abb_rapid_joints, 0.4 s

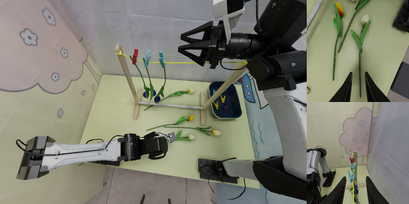R joints 20 95 114 -30 -64 -9, 327 -31 496, 11 99 -8, 99 -11 -2, 44. L joints -77 78 47 -32 -6 -12, 88 3 94, 20 -43 -88, -90 -44 1, 29. Camera 58 9 730, 36 9 -93, 12 -99 -5
T_ROB_R: MoveAbsJ [19.6,94.7,113.8,-29.7,-63.6,-8.7], vmax, fine, tool0;
T_ROB_R: g_MoveTo 44.4;
T_ROB_L: MoveAbsJ [-77.4,77.6,47.0,-31.8,-5.9,-12.0], vmax, fine, tool0;
T_ROB_L: g_MoveTo 29.5;

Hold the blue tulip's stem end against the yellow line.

T_ROB_R: g_MoveTo 45.0;
T_ROB_L: MoveAbsJ [-76.9,75.8,47.4,-31.9,-5.4,-11.7], vmax, fine, tool0;
T_ROB_L: g_MoveTo 30.2;
